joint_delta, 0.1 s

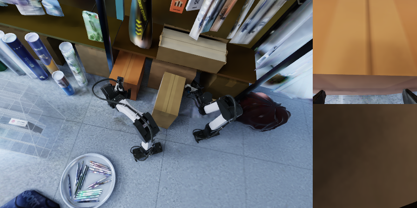R joints 5 93 14 84 1 -63, 382 -202 190, 99 7 9, -5 -45 89, 0. L joints 26 96 68 -25 46 35, 423 299 183, 69 -46 -55, -49 -87 12, 92. Camera -118 380 1186, 34 -24 -91, -29 -95 15

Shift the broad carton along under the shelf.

R510519518497437495500 L442547552548477422500
